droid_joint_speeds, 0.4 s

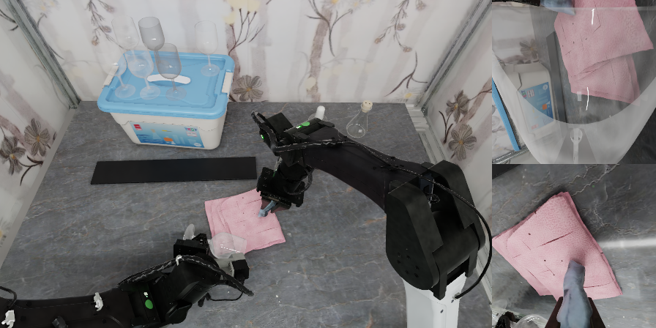R joints 31 120 95 -60 -17 45, 331 -46 67, -9 29 -95, -23 -94 -26, 21. L joints -61 80 21 15 -42 57, 246 105 67, 85 -13 -51, -51 8 -86, 6. Camera -6 -2 712, 58 2 -81, 2 -100 -1

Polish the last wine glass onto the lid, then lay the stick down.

[0.00, 0.00, 0.01, -0.01, 0.00, 0.00, 1.00, 0.00, 0.00, -0.01, 0.02, 0.00, 0.01, 1.00]
